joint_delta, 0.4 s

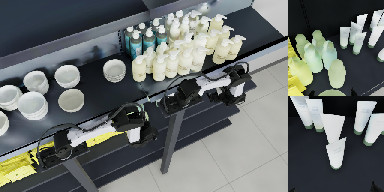R joints -92 190 110 -16 -58 -97, 132 -678 -317, 85 2 -52, 3 -100 -1, 79. L joints -96 173 78 43 -57 -46, 99 -132 -220, 80 -43 -42, -47 -88 1, 36. Camera -516 156 1116, 48 -23 -84, -43 -90 0

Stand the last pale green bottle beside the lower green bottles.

R500500500500500500501 L567625649478469496464
